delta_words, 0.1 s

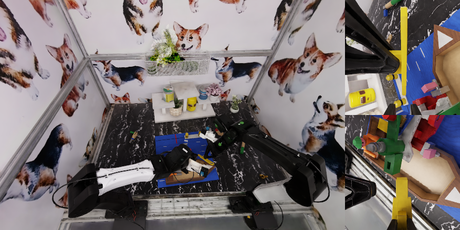R 159 688 335, -54 83 -14, 71 54 46, 7. L 101 688 332, 66 58 48, -26 77 -58, 17. Camera 863, -1 75 66, 100 2 0

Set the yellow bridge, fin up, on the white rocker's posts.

R left 1 up 1 away 1 tipaway 0 close 7 L up 4 tipright 1 close 1
